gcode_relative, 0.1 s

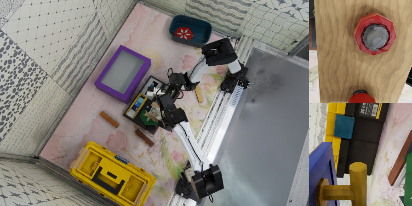R 275 101 110, 12 99 -12, 20 -14 -97, 11. L 225 122 160, 19 -16 -97, 0 -99 17, 22. Camera 158 376 1189, 14 -28 -95, -89 -45 0

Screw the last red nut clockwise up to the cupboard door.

T1 G91 G1 X0.0 Y0.0 Z0.0 A0.0 B0.0 C0.0 S0.0
T2 G91 G1 X0.1 Y-0.3 Z-0.4 A2.4 B-1.5 C-10.8 S20.0
